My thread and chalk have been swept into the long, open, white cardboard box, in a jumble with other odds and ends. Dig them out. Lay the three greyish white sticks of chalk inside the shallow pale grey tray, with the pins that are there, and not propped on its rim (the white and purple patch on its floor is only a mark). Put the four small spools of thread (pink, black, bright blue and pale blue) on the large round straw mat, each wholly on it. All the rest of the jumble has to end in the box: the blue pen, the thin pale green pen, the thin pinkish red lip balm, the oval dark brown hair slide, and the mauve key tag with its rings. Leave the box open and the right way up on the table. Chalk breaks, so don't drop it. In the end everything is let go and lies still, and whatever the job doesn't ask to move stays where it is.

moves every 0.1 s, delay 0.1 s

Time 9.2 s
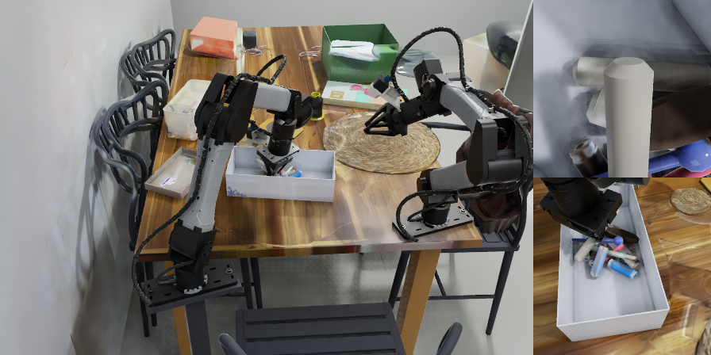C537 R561673530419555520525502597030 L503709533485598513572501569014

R473517510496513487500 L492447499501505499500
R478516513497515489500 L491449498502505499500
R475519516495517487500 L481455500502509498500
R471520516495518486500 L472462502501513498500
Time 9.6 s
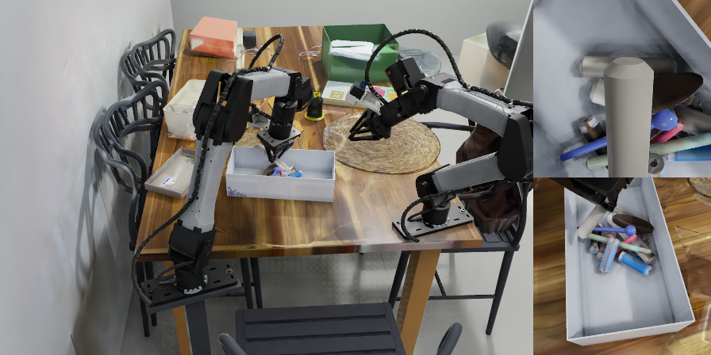C537 R553678528429567520529502596030 L503697535487598515575500566014

R475513514497515489500 L475472501501512499500
R473509515499516490500 L471480502500516499500
R471507515499516489500 L468487502500521498500
R473502512500512493500 L475491500500519498500
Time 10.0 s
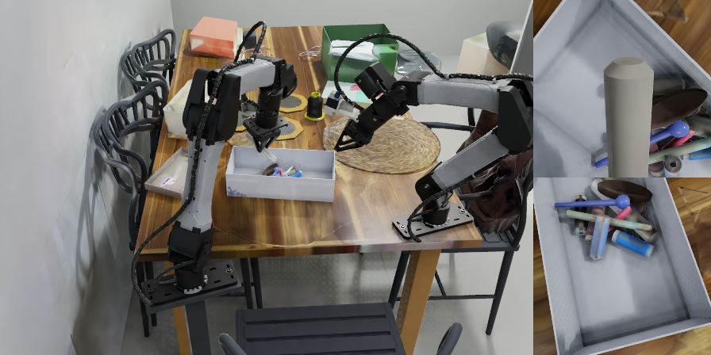C537 R543685529446582519538504593030 L492692536490599514584501554014

R471507511498513491500 L468493502500520498500
R471510509496514489500 L468493504501524498500
R475506507497511492500 L477493503501520498500
R475512504495511489500 L472492505502521498500
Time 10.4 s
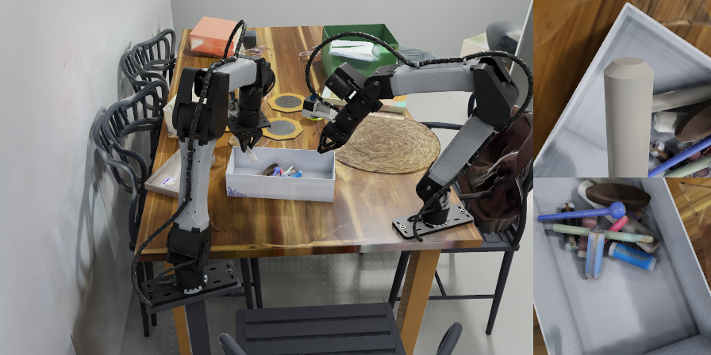C537 R533688530456588518545504589030 L482693536492599511591503541014

R476514503493512486500 L469492506502524498500
R465515502491512484500 L463493505501528498500
R463518501490512483500 L457493506501529498500
R471516501491511485500 L458494506501530499500
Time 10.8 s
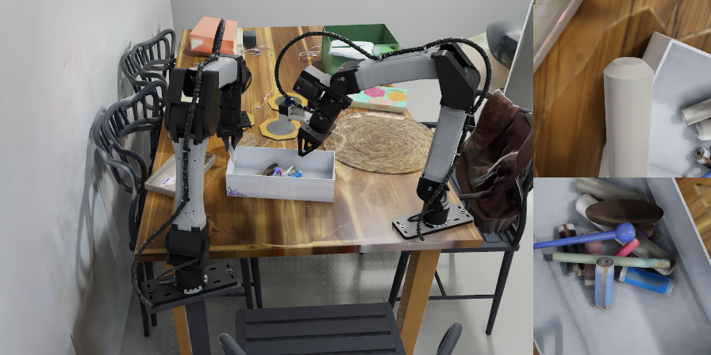C537 R522692532470595514553504585030 L470693538496600509597502522014

R476511501493510488500 L461494506501532499500
R489507499496507491500 L462495508502532499500
R499505497498505494500 L461496510502532499500
R506504496499503495500 L474498510502524499500
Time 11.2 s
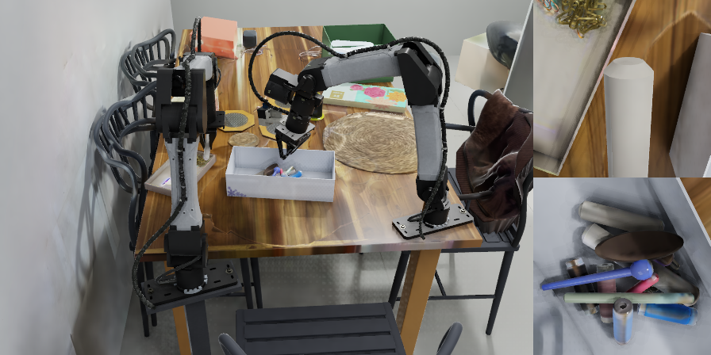C537 R514693532479597509559505581030 L455692540499600508600501497014

R506504497500502496500 L475506509501522500500
R503503498 L474512508500521500500
R502502499 L473513509501519499500
R501502499 L468515510501516499500
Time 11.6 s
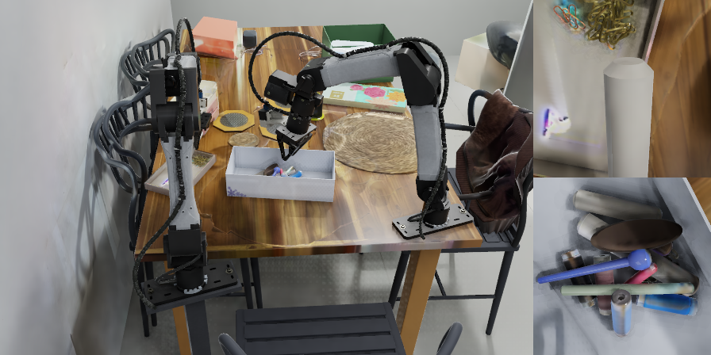C537 R515694532481598509560504580030 L444696541501600505597501477014

R500502500 L469515511502515500500
L474514512503514500500
L478513512503512499500
L486508511504509499500
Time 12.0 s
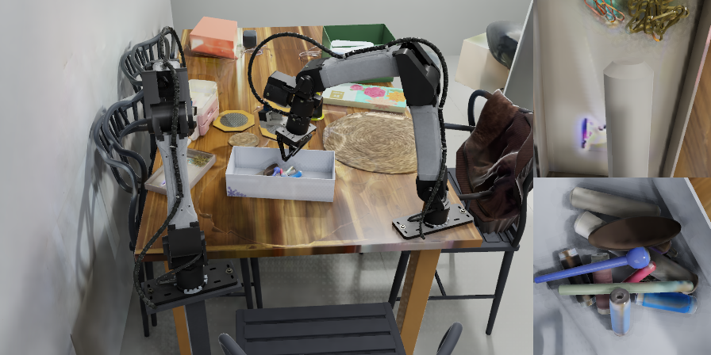C537 R515694532483598510561503579030 L436701542501600502594500467014

L488505511504507499500
L490504509504506499500
L490505509503504499500
L490506508503503499500
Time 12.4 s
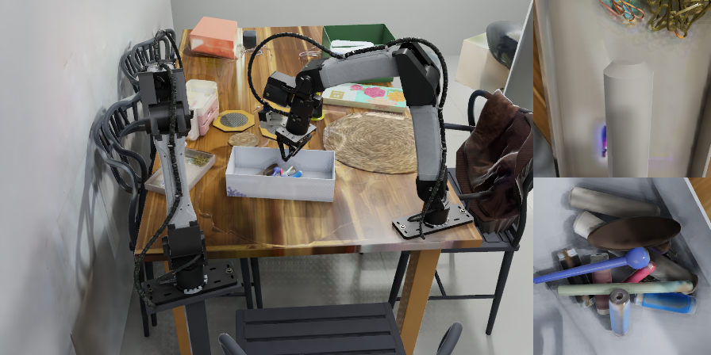C537 R515694532482598510561503579030 L433703543501600503593500463014

L491505508503503499500
L491504507503503499500
L491503508503503499500
L491503508503503499500
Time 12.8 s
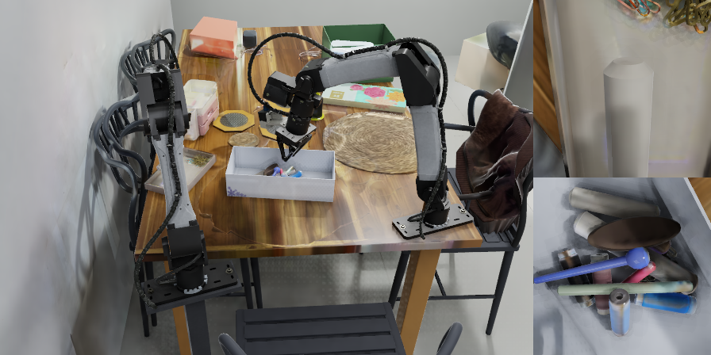C537 R515694532482598510561503579030 L430705543501600502592500461014

L494502507504502499500
L497501506504501499500
L499500506503501499500
L499500504503501498500
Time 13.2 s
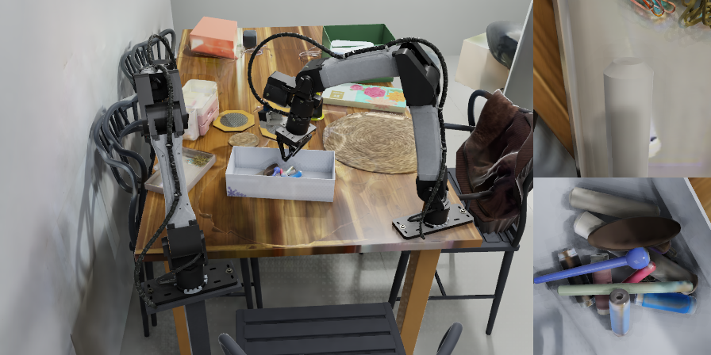C537 R515694532482598510561503579030 L429705544501600502592500460014

L500500504503501498500
L500500504503500498500
L500500503
hold
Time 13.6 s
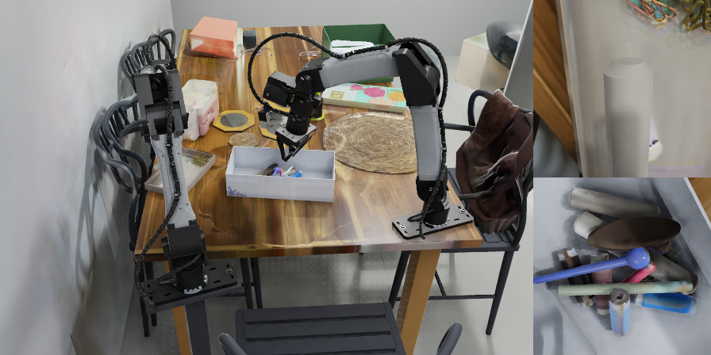C537 R515694532482598510561503579030 L429705545502600504591500459014

hold
hold
hold
hold
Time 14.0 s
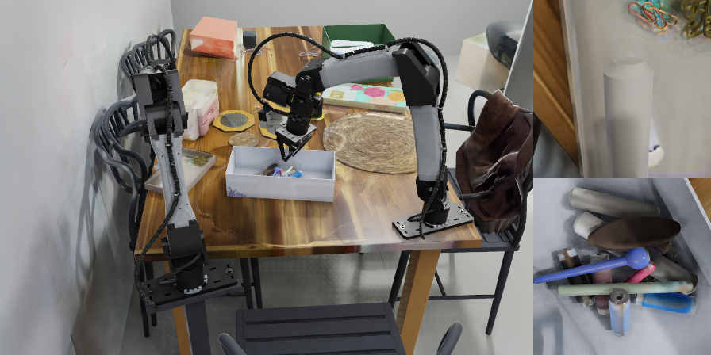C537 R515694532482598510561503579030 L429706545503600505591500460014

hold
hold
L499498500
L499498500
L499498500
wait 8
R496509500500500502506 L499507503
R492519500501499503506 L499516505501500502500
R493530500501499502505 L499526505500500502500
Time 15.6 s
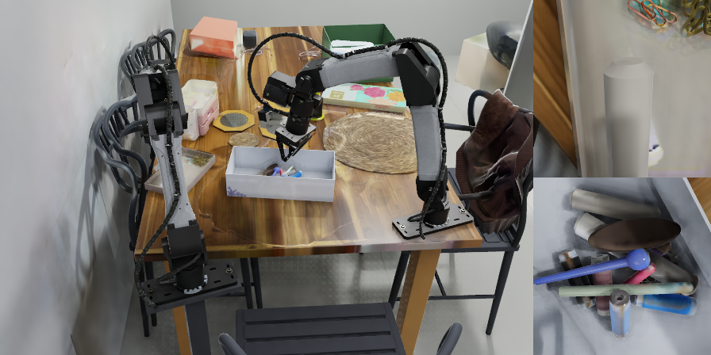C537 R514696532481598511560503580036 L429707546502600506591500460014

R496537498 L500533503
R497533499 L500532503498500501500
R497527499 L500531503497500501500
R497521500 L501529502497500501500
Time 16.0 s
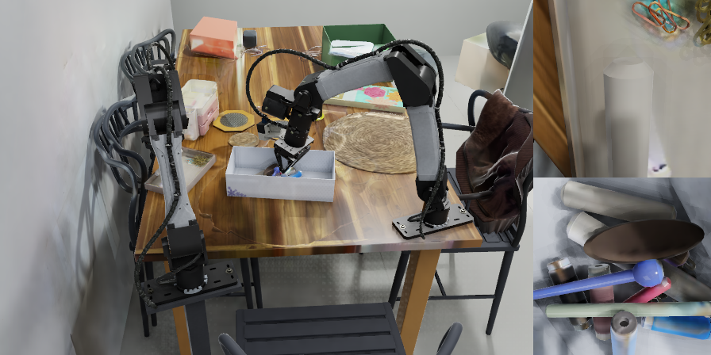C537 R514704531482598510560503580037 L429712546502600507591501460014

R498519500 L501527500496500501500
R500517500 L501524499496500501500
R501516499499500499500 L501522499497500501500
R502515499 L502521498497500501500
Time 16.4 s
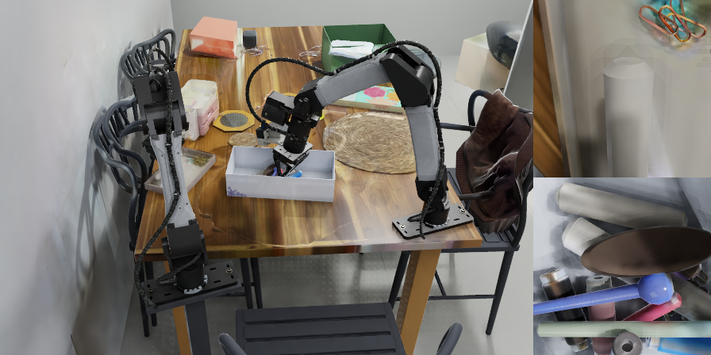C537 R513708531480597511560503580037 L428715547502600506591501460014

R502515499 L502520497496500501500
R503514498 L501518498496500501500
R504514498 L501517498496500501500
R505514498 L501517498496500500500
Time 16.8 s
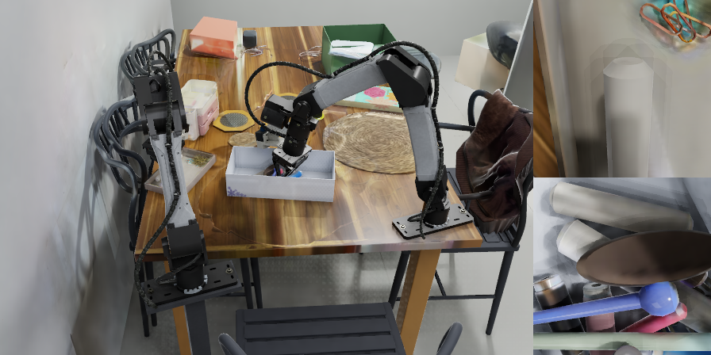C537 R513710531481598510560503580037 L428716546502600506591501460014

R504512498 L501516498497500500514
R504510498 L502515498497500500510
R503509498 L502515498497500501506
R504508498 L502514497497500500500
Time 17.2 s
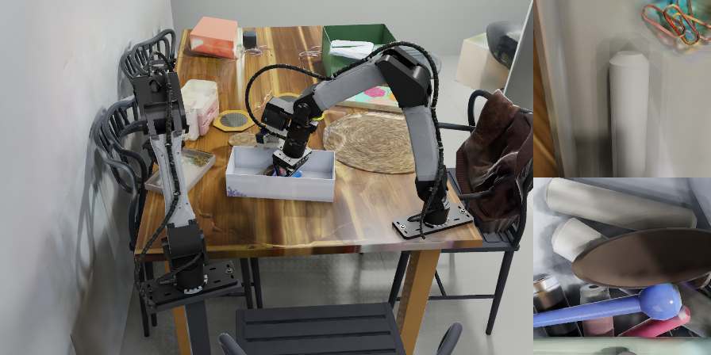C537 R513711531480597511560503580037 L428717547502600506591501460025

R504509498 L501510497
R505509498 L501505499
R504507498 L501502500
R502504499
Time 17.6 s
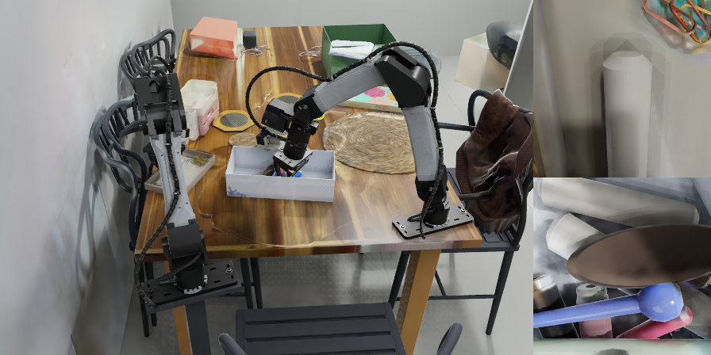C537 R513712531481598511560503580037 L428719546502600504592500460025

R503504499499501499495
R503503499499501498495
R502503499499500498491
R501501499500500499491
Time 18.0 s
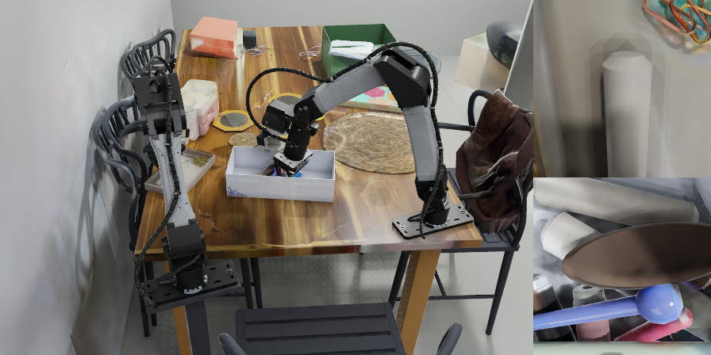C537 R514713531481598511560503580030 L428719546502600504591500460025

R501500499500500499491
R502499499500500499491
R502500501500500499491 L501502500
R502500501500500499491
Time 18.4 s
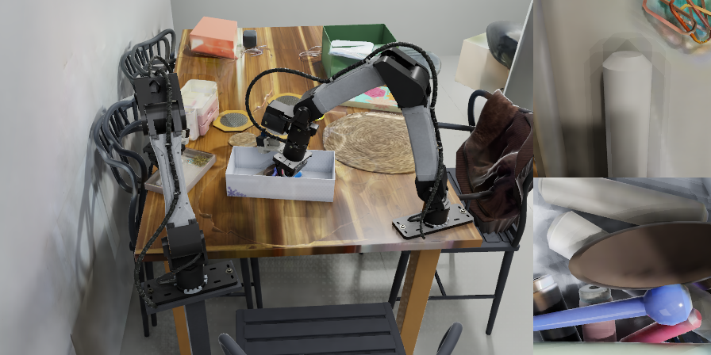C537 R513713531481598510560504580019 L428719546502600504591500460025

R502500501500500499491 L501502500
R502500501500500499492 L501502500
R502500501500500499495
R502500501500500499495 L501502500
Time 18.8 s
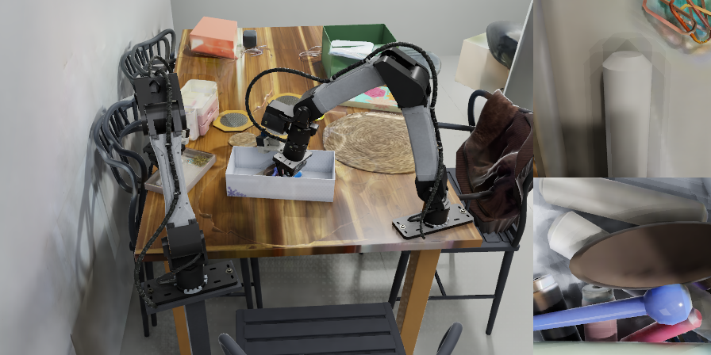C537 R513713531481598510560504580016 L428719546502600504591500460025

R502500501500500499506
R502500501
hold
L501502500
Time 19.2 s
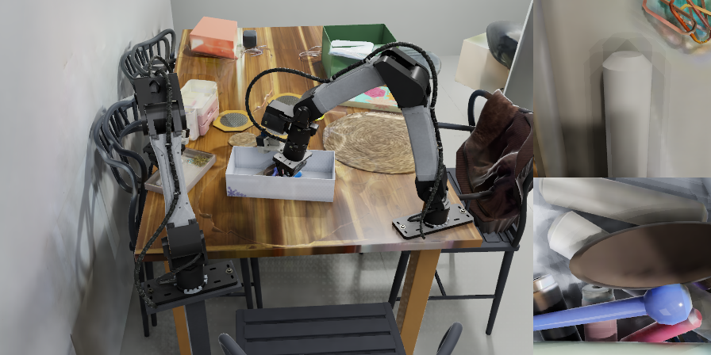C537 R513713531481598510560504580016 L428719546502600504591500460025

hold
hold
L501502500
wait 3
R503495499500500499500 L502495496498500500500
R507490498499500497500 L503489493496500499500
R508475499 L504472494497500500500
R506460500 L505455497499499500500
R504441504501499502500 L515442499502499500500
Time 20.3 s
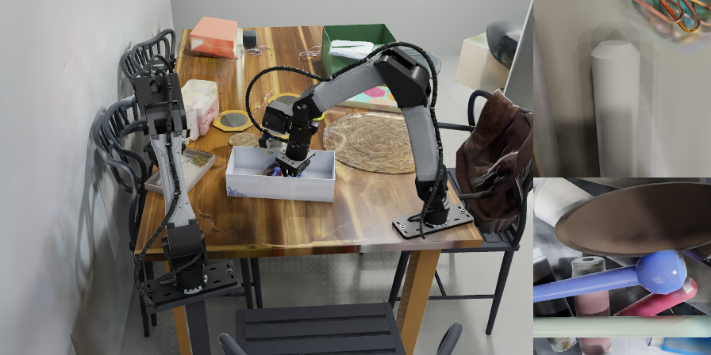C537 R517711529488599507560502580016 L429717545502600501591499459025

R506427506502498504500 L526435498504500500500
R515434512501498503500 L536438494505500500500
R523449516500498502500 L541443493506501500500
R530466517498498499500 L540451493506500500500
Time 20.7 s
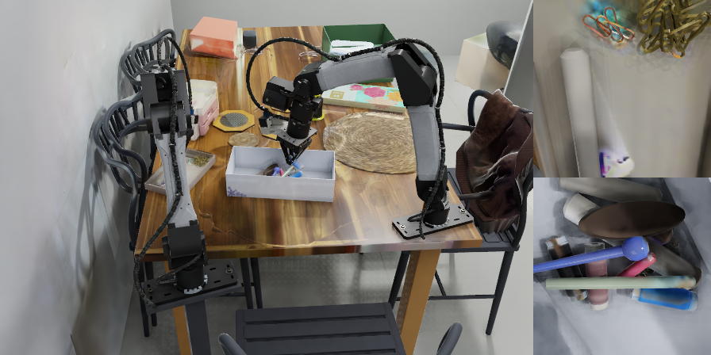C537 R519694533488599508559501581016 L439704545502600503590500457025

R522478510 L527464493505499500500
R521481513498497499500 L527470492504498500500
R522482518498498500500 L530473491505499500500
R527484524498498499500 L536472490505499500500
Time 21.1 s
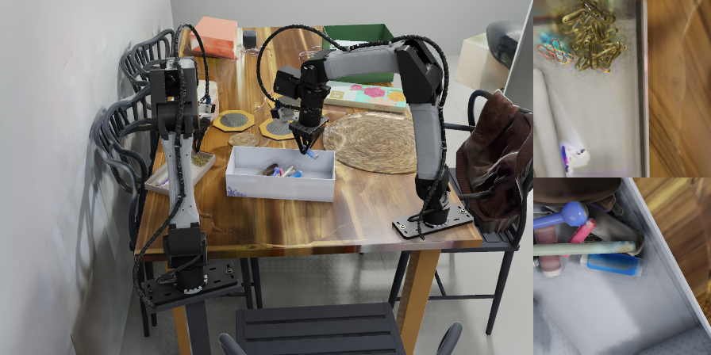C537 R528692538495600504559500581016 L449698544501600505590501456025

R521486521 L529472493506499500500
R522489519498497499500 L530475494506499499500
R522490520497497498500 L531480492506499499500
R527492526497497496500 L537482491506499499500
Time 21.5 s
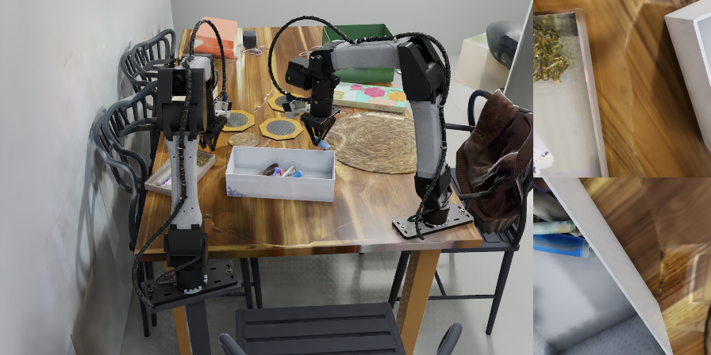C537 R539690547501600501560499580016 L462695540501600505588501453025

R521495521497498497500 L530482495507500499500
R523497520497497496500 L532481497508500499500
R524497522497497496500 L532481497508499499500
R528496528498497496500 L538482495508499499500
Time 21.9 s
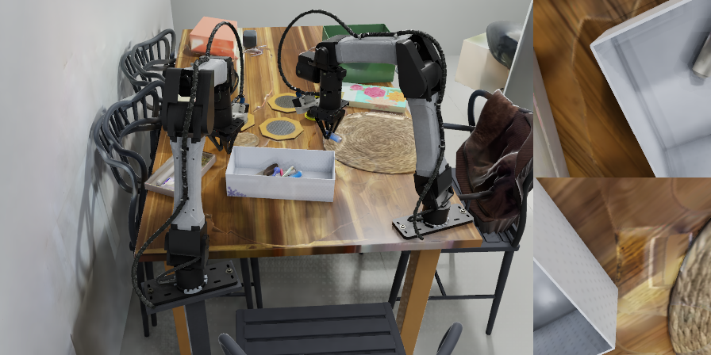C537 R546690553505600496559500580016 L471695539501600507587502451025

R523496524499498497500 L531482497508499499500
R524500523499498496500 L532482497508499498500
R525502523499497496500 L532482498508499498500
R528505527499498495500 L537482497508499498500
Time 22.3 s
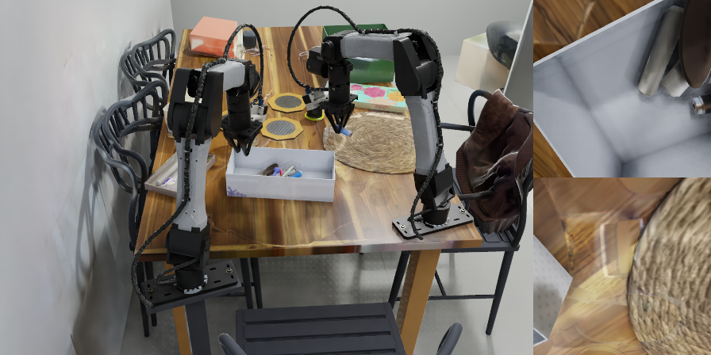C537 R554691561510599493560499580016 L483695537502600509586503449025

R523503523500498496500 L530483498508499498500
R523506522500498497500 L531485498508499498500
R522508520500498497500 L529487499507499498500
R523510520500498498500 L529489499507499498500
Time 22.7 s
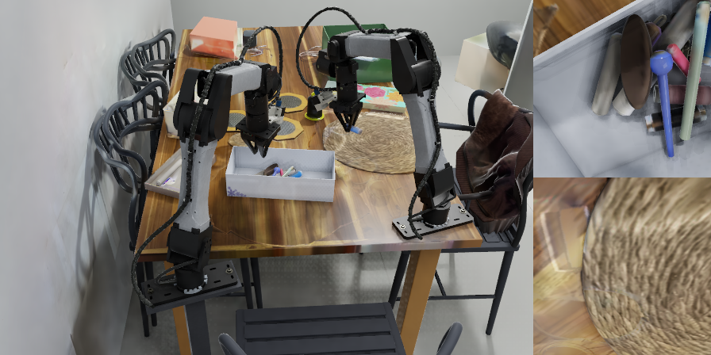C537 R562694568515598490560499580016 L495695535502599513584505447025

R522510521500499498500 L529490499506500498500
R514506516 L519491501505499498500
R508504514502499500500 L514493503504498498500
R506503513503499500500 L512494504504498498500
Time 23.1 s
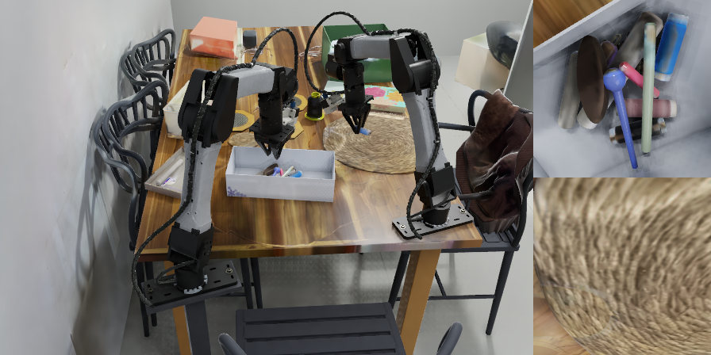C537 R569698571519597487560499580016 L503695532504599515583505445025

R506503514503499500500 L513495504504499499500
R506503514503500500500 L512495504504500499500
R506502514503500501500 L512495504504500499500
R505501513503500501500 L510494505504499499500
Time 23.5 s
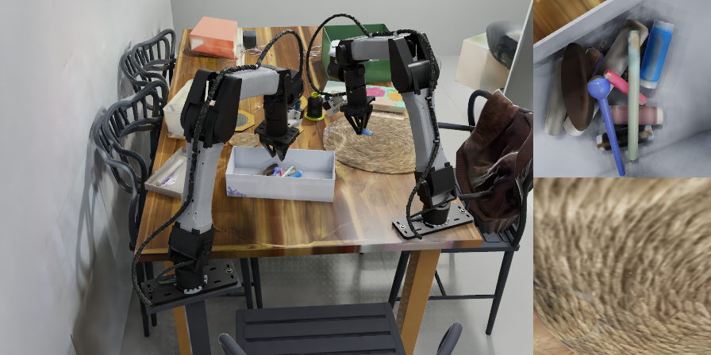C537 R572700574520597486560499580016 L507696532503599515583506445025

R504501512503500501500 L509494505503499499500
R504501512503500501500 L510494505503500499500
R502500510503500501500 L508492505504500498500
R501499509503500501500 L506489506504499498500
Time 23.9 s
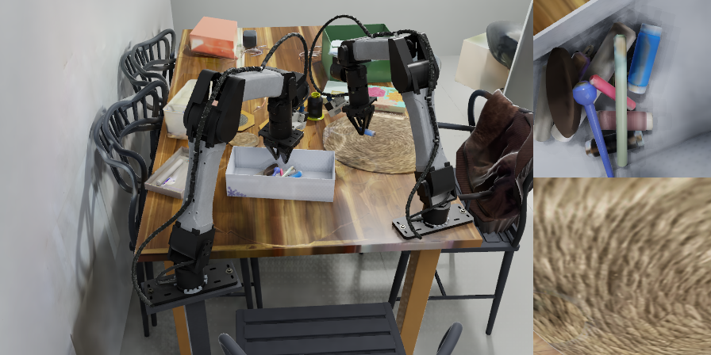C537 R573701575521597485560499580016 L509698531503599515583506444025

R499497508504500501500 L504488507504499498500
R499497507504500501500 L503488507504499498500
R499497507504500502500 L503488507504499498500
R499497507503500502500 L503488507504499498500
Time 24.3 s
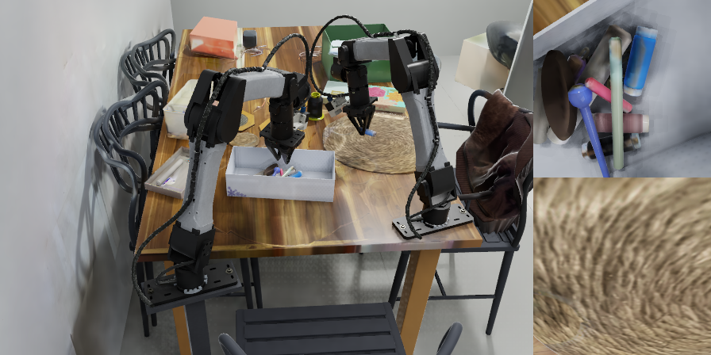C537 R573701575521597486560499580016 L509697531503599515583506444025

R499497505503500501500 L502489506504499498500
R499497504 L501492504
R499497502 L500494502
R499497501 L500495501
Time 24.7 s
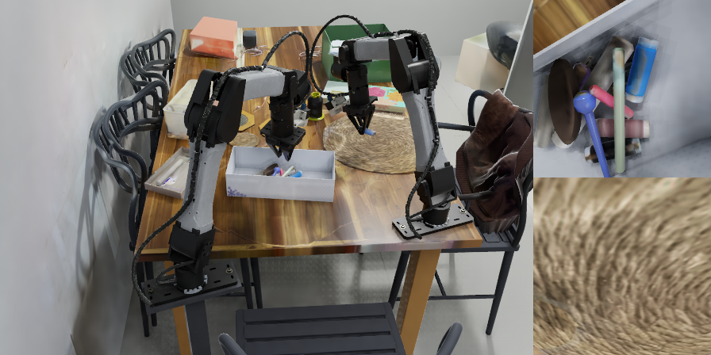C537 R573701576520597488560498580016 L509696533504598517583506445025

R499497501 L500495501
R499497500 L500495500
R499497500 L500495500
R500497500 L500495500
R500497500 L500497500
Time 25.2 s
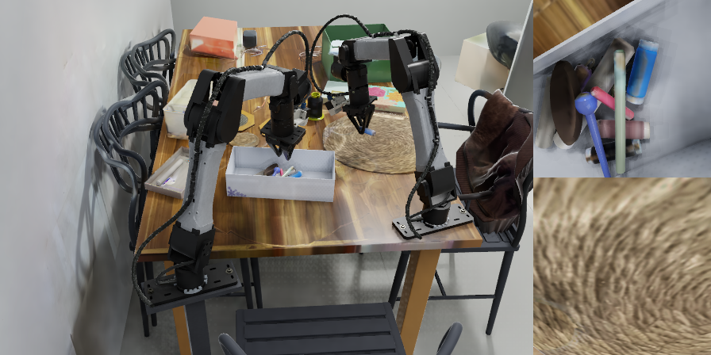C537 R573701577520597488560498580016 L510695533505598518583506445025

R500497500
R500498500
R500498499
R500498499
R500498499
hold
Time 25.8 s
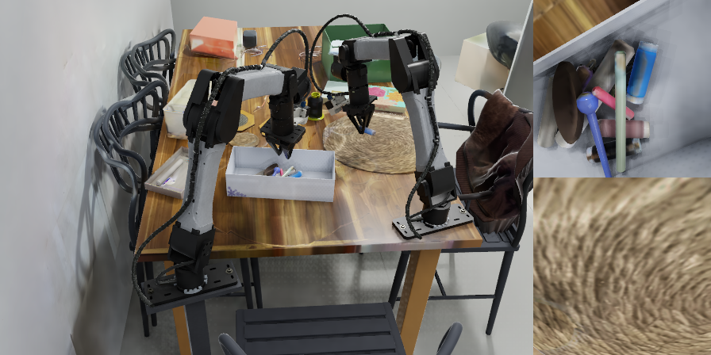C537 R573701577520597489560497580016 L510695533505598519583506445025

hold
hold
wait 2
R499510501500500501500 L501511503500501500500
R498520503501500501500 L502521507502501499500
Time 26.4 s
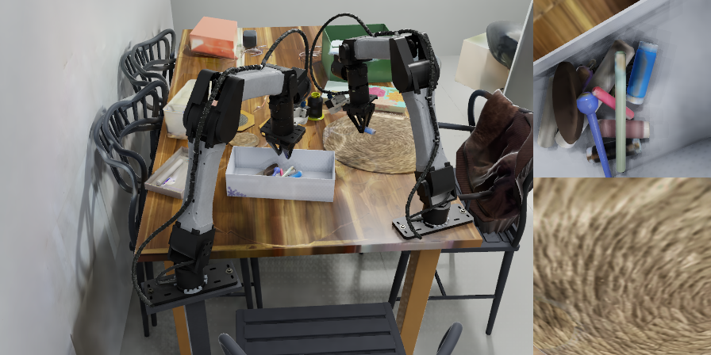C537 R573701577520597489560497580016 L510695533505598519583506445025

R499529502 L501533506
R499532501 L499540502499501501500
R498529502 L499536502
R498526503500500501500 L500532504
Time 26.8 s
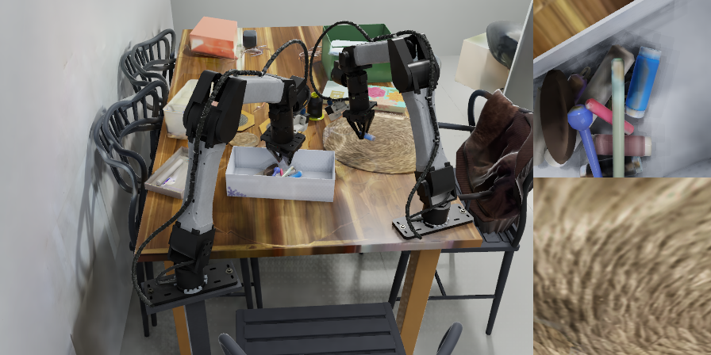C537 R573707576519598490560497580016 L510702534506598521584506445025

R498523502 L499533502
R499523500 L497533500497501502500
R500521498497500499500 L497530499496501502500
R500520498497500499500 L496527499496501502500
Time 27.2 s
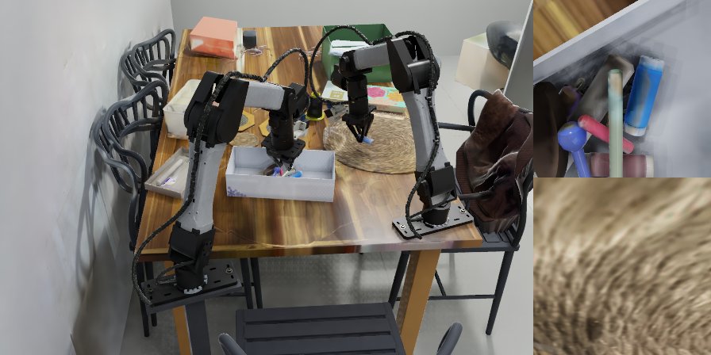C537 R573710577518598492560495580016 L511707535507597522583506445025

R500520497496500499500 L496526499496501502500
R501521496496500499500 L495527497496501503500
R501521495495500498500 L495526497496501503500
R501521495495500498500 L494526496495501503500
